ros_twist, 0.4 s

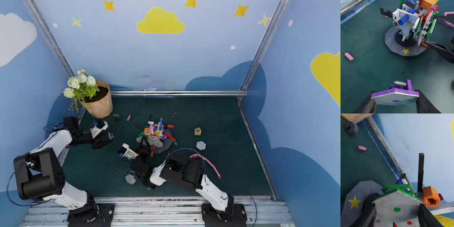R 312 95 125, 100 7 -1, 4 -51 86, 53. L 329 268 144, 40 -73 -56, -88 -48 1, 54. Camera -122 -54 889, 63 0 -77, 0 -100 0

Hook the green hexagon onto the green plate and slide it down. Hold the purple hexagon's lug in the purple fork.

right_twist: {linear: {x: 0.005, y: -0.002, z: 0.000}, angular: {x: 0.00, y: 0.00, z: 0.00}}
right_gripper: {position: 0.012}
left_twist: {linear: {x: 0.000, y: 0.000, z: 0.000}, angular: {x: 0.00, y: -0.01, z: 0.00}}
left_gripper: {position: 0.012}
